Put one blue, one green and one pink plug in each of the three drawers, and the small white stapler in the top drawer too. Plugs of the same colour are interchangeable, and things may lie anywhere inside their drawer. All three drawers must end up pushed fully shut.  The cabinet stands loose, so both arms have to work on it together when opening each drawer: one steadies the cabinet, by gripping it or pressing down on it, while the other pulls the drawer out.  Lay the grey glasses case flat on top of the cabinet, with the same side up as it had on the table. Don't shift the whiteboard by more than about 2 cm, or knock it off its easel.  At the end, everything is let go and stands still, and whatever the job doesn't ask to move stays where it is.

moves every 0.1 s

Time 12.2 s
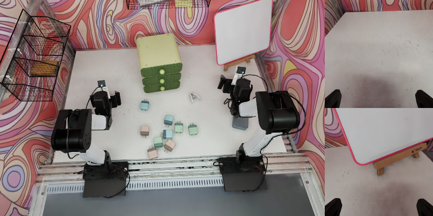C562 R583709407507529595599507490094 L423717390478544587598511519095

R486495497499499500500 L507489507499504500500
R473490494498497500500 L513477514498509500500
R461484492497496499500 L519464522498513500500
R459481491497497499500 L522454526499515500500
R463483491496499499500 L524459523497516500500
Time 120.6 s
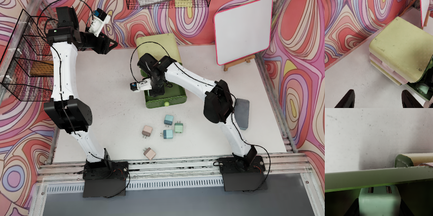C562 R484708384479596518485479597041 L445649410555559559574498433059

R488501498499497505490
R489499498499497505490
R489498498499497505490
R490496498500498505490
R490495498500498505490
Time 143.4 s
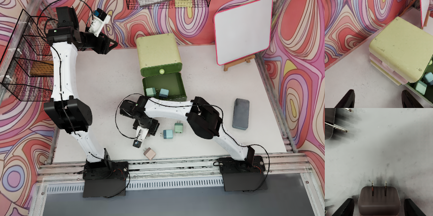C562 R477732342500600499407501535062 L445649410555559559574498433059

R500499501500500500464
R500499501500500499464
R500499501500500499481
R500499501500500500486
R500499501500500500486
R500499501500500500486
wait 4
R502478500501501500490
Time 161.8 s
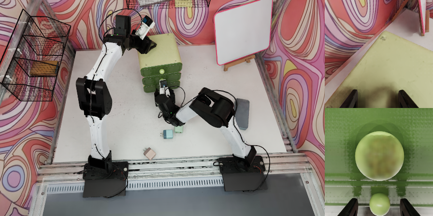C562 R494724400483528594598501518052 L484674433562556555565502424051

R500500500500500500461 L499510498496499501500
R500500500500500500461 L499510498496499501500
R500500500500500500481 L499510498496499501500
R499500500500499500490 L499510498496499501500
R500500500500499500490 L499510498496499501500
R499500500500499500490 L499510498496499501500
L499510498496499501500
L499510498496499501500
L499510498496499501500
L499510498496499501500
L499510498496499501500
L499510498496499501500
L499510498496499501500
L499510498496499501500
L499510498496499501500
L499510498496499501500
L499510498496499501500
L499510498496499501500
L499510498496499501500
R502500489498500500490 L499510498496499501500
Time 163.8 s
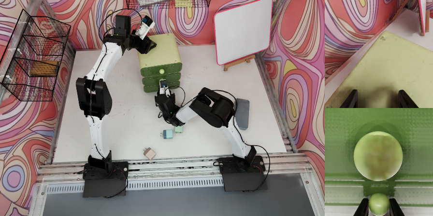C562 R494724400483528595598501517024 L484674433562556555565502424051

R503500479496500500490 L499510498496499501500
R505501464493500499490 L499510498496499501500
R508501454491501499490 L499510498496499501500
R507502453490501499490 L499510498496499501500
R507502452489502498490 L499510498496499501500
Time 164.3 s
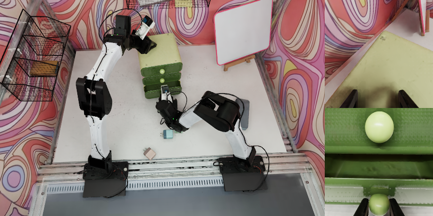C562 R496724390482532593598501519024 L484674433562556555565502424051

R507502453489502498490 L499510498496499501500
R507503454489502498490 L499510498496499501500
R506502465492502499490 L499510498496500501500
R506502470493502499490 L499510498496500501500
R506502472494502499490 L499510498496500501500
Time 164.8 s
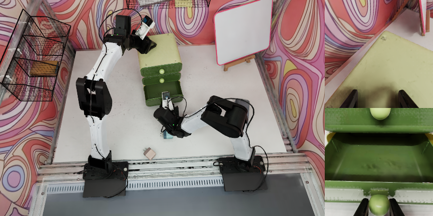C562 R498724378483541590598501518024 L484674433562556555566502425051

R506502471493501499490 L499510498496500501500
R507502472494501499490 L499510498496500501500
R506502476494501499490 L499510498496500501500
R506502478495501499490 L499510498496500501500
R506502480495501499490 L499510498496500501500
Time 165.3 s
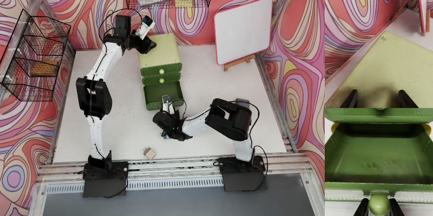C562 R499724372484545588598501518024 L484674433562556555566502425051

R506502479495501499490 L499510498496500501500
R506502479495501499490 L499510498496500501500
R506502482496501499490 L499510498496500501500
R505502485497501500490 L499510498496500501500
R505502487497501500490 L499510498496500501500
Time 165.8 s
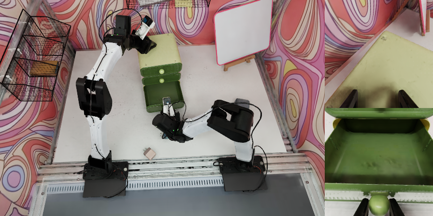C562 R499724369484546587598501518024 L484674433562556555566502425051

R505502488497501500490 L499510498496500501500
R505502488497501500490 L499510498496500501500
R505502489 L499510498496500501500
R505502491 L499510498496500501500
R504502495 L499510498496500501500
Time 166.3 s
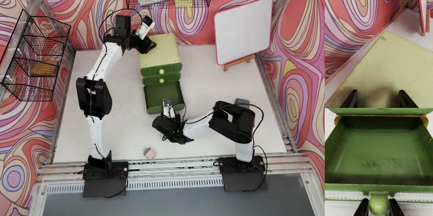C562 R499724366484547586598501518024 L484674433562556555566502425051

R504502498 L499510498496500501500
R503502500 L499510498496500501500
R503502501 L499510498496500501500
R503502501 L499510498496500501500
R503502501 L499510498496500501500
R502502501 L499510498496500501500
R502502500 L499510498496500501500
R502502500 L499510498496500501500
R502502500 L499510498496500501500
R501502500 L499510498496500501500
R501502500 L499510498496500501500
R501502500 L499510498496500501500
L499510498496500501500
L499510498496500501500
L499510498496500501500
L499510498496500501500
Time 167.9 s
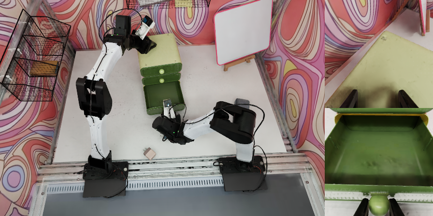C562 R499724366484548586598501518024 L484674433562556555566502425051

R501501500500500499527 L499495498496500501500
R501501500500500500527 L499480498496500501500
R500499501501499498518 L500479499497500500500
R495493504503499498500 L503472488499502502500
R494492505503499499500 L506464477502504504500
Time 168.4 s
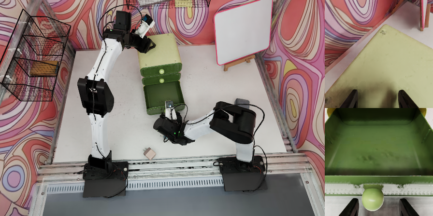C562 R501726365485551585599502516050 L483673430558565549567496426051

R494492505503499499500 L508460476504505504500
R498488498503499499500 L512458470507507505500
R502485491 L513456466509509505500
R507482485 L513453459510510506500
R507482486 L511452469512509503500
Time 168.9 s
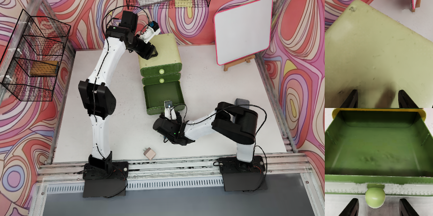C562 R501724363484550585598501518050 L487674416552577537563495422051

R514482487 L510451470514509502500
R521484489 L510450470515509502500
R527484489 L511449465515510503500
R520486491501501501500 L512448476516509500500
R522486494 L513450477517510499500
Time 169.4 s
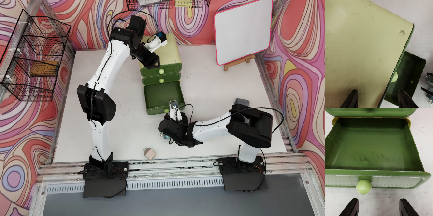C562 R507719360484549585598501518050 L490675400544586526556496417051

R527488496 L512453476517510499500
R534487497500500500500 L513455469517511500500
R525489498 L513452479518509497500
R524491501 L515457480517510497507
R525495502 L514463482516510497507
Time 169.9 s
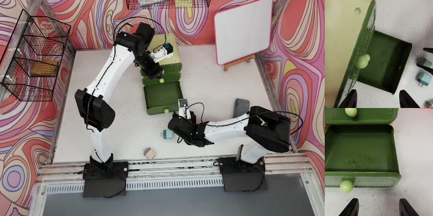C562 R517714360484548586599502517050 L491676386536591518548499412055

R532495504 L515469476515511499500
R522493503 L515464485516509496500
R519493504499497501509 L517466486516510495505
R520494505499496501509 L516471487516510495505
R528495508499497501500 L517479481514511496500
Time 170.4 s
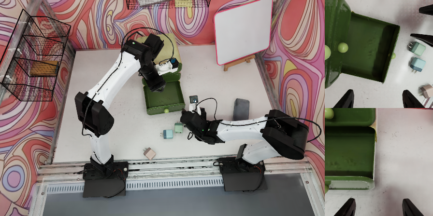C562 R527713363486550586599501516058 L492681374526596511540500408062

R518495505500497502500 L518473490515509493500
R515496505500496502500 L520475492514509492500
R516497506500496501500 L520478492514509492500
R524496509500497502500 L521486486512510494500
R515495506501496502500 L523479493513509491500
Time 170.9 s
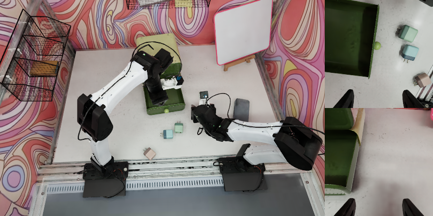C562 R540711368488550585599501514058 L493690360513599502529498404062

R513495506501495502500 L524481495513508490500
R514496508501495502500 L524485494512508491500
R522496512501496502500 L524492489511509492500
R513495508502496502500 L527486497512507489500
R510496508502494502500 L528488498511506488500
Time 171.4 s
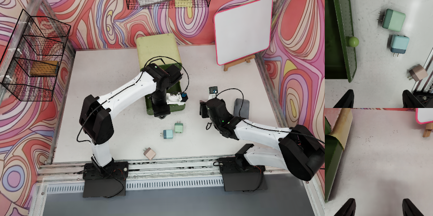C562 R549711373489551585599500512058 L494697350502600497519497402062

R511496510502494502500 L529491498511506488500
R520496514502496502500 L529498492509507490500
R511494510502495503500 L531491497510506487500
R508493509503493503500 L532494499509505487500
R510493511503493503500 L532501499508505487500
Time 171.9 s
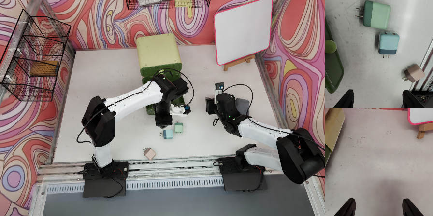C562 R557711378489552585599500513058 L495705342493600495511496401062

R515493513504495502500 L532507495507506489500
R510493510504495502500 L533503498507505488500
R505494508504493502500 L535503504507504486500
R504494508503494502500 L534503509507502485500
R505494508503495502500 L533504510507502485500
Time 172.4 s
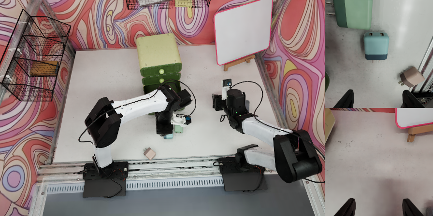C562 R565711382489552585599500513058 L495713336487599494506494400062

R502493507504495502500 L534502511507501484500
R500491508504495502500 L535499511507502483500
R499489508505495502500 L535496512507501483500
R499489507505496502500 L535495512507501483500
R499488508505496502500 L535495512507502483500
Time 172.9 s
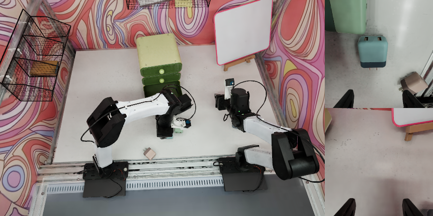C562 R568712383488552584599501514058 L495718334485599494506494400062

R499488508505496502500 L535496511506502484500
R500488509505497502500 L535495511506502484500
R497487508505497502500 L535493512506501484500
R495485508506497502500 L534490513507501483500
R494485507506497502500 L534488513507501483500
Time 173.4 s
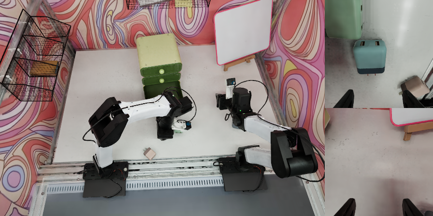C562 R570713384488553584599501514058 L495721334484599493505494400062

R495486507506497502500 L534487513507501483500
R495486507506497502500 L534486513506501483500
R495487506505497502500 L534486514506501483500
R496488505504498502500 L532486513506501484500
R497491504503498501500 L528486512505501485500
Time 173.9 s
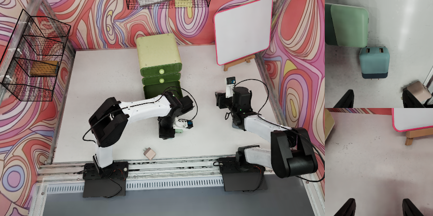C562 R569710385485550585599502517058 L498720335490599496505497400062

R499494502 L522487509504501488500
R500497501 L515490506503501491500
L509494503502501495500
L503499501
hold
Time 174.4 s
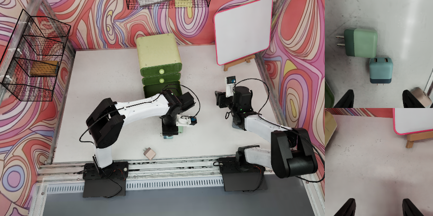C562 R568709385484549586598502518058 L503717338499600500504500400062

hold
L498501499
L498501499
L498501499
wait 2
L498512499
L498521498
L496528497
L497528498
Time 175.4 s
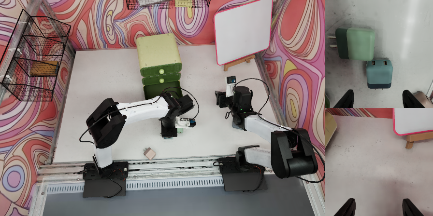C562 R568709386484549586598502518058 L502721337499600500503500400062

L498525499
L499523499500499501500
L498520499
L497520499
L496520498499499503500
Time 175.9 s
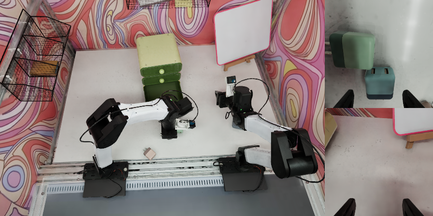C562 R568709386484549586598502518058 L503725337501600501503501400062

L495522497498499503500
L494523497498499504500
L494522497498499504500
L495518498498499504500
L495515497498499503500
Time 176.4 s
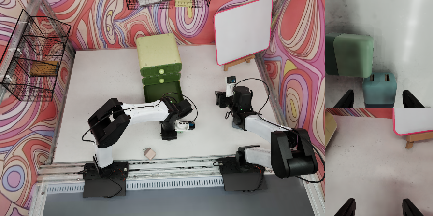C562 R568709386484549586598502518058 L503728337501600501503501400062

L495513497498499503500
L494513497498499504500
L494513497498499504500
L494511497498499503500
L496507498
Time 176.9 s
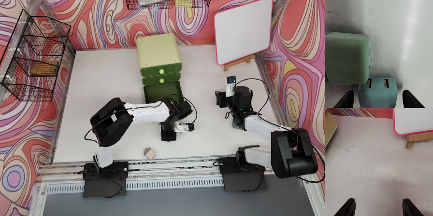C562 R568709386484549586598502518058 L502731336498600500503500400062

L498502499
hold
hold
L500500500500499500464
L500500500500499500464
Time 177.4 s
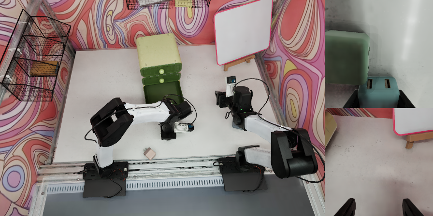C562 R568709386484549586598502518058 L501732336498600500504500400043

L500500500500500500481
L500500500500500500486
L500500500500500500486
L500500500500500500486
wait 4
L500484500
L500468501
L502453510501506501490
L503442520501512501490
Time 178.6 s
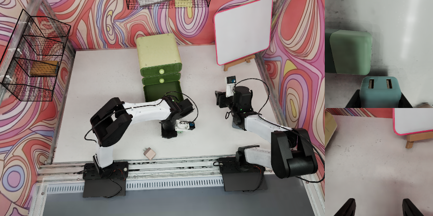C562 R568709386484549586598502518058 L503726337498600499502499400041

L500443528502520502490
L492451534501525505490
L485463535501528509490
L484471534500530511490
L485477534500532512490
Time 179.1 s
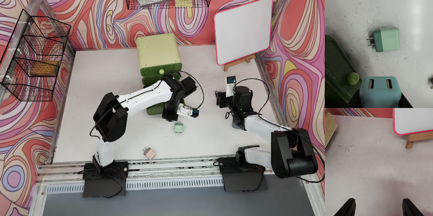C562 R568709386484549586598502518058 L505709351496600503475502403041

L486477534499532511490
L487480536499532510490
L486483536499532510490
L486488535499532510490
L487491534498533510490
